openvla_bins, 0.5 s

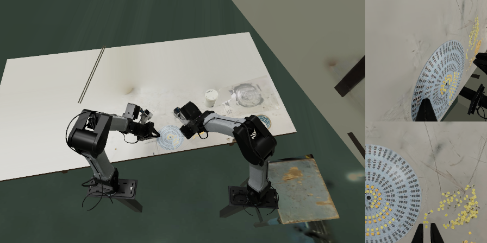R 19 43 1084, -28 19 94, 73 -60 34, 11. L -123 69 1084, 70 28 65, 71 -35 -61, 0. Camera 1000, 2 -48 -88

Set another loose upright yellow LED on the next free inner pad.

129 130 130 126 129 127 27 128 128 128 128 128 128 0
